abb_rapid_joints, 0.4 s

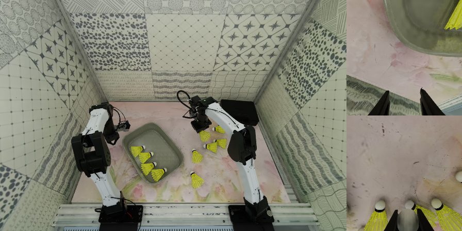R joints 28 132 126 -80 3 1, 413 -98 103, 6 -2 -100, 45 -89 4, 26. L joints 13 110 93 -75 -8 65, 340 409 107, -9 12 -99, -79 -62 0, 40. Camera -106 62 878, 63 0 -77, 0 -100 0
T_ROB_R: MoveAbsJ [27.7,132.0,125.7,-80.1,2.6,0.6], vmax, fine, tool0;
T_ROB_R: g_MoveTo 25.6;
T_ROB_L: MoveAbsJ [13.3,110.1,92.9,-74.9,-7.6,64.8], vmax, fine, tool0;
T_ROB_L: g_MoveTo 40.5;

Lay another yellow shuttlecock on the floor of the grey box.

T_ROB_R: MoveAbsJ [34.6,129.1,124.0,-78.3,2.2,32.3], vmax, fine, tool0;
T_ROB_R: g_MoveTo 20.9;
T_ROB_L: g_MoveTo 41.1;
